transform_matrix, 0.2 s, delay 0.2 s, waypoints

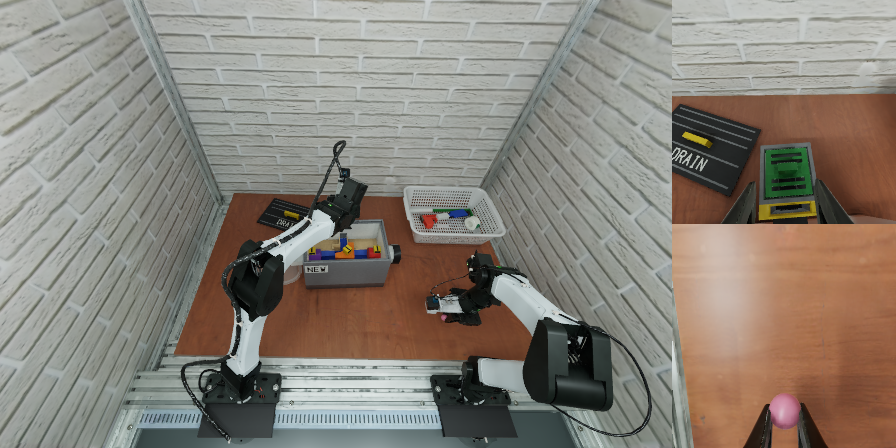R 181 -283 65, 0 26 -97, 100 0 0, 19. L 503 40 233, 85 0 -53, -1 -100 -1, 41. Camera -140 71 865, 65 -1 -76, 0 -100 2
right matrix: 0.000 1.000 0.003 0.181 0.966 0.000 0.257 -0.283 0.257 0.003 -0.966 0.065; gripper: 0.019
left matrix: 0.534 -0.012 0.845 0.503 -0.015 -1.000 -0.004 0.040 0.845 -0.010 -0.535 0.233; gripper: 0.041

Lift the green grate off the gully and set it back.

right matrix: 0.000 1.000 0.000 0.182 0.967 0.000 0.254 -0.282 0.254 0.000 -0.967 0.065; gripper: 0.013
left matrix: 0.504 0.032 0.863 0.517 0.022 -0.999 0.024 0.034 0.864 0.007 -0.504 0.235
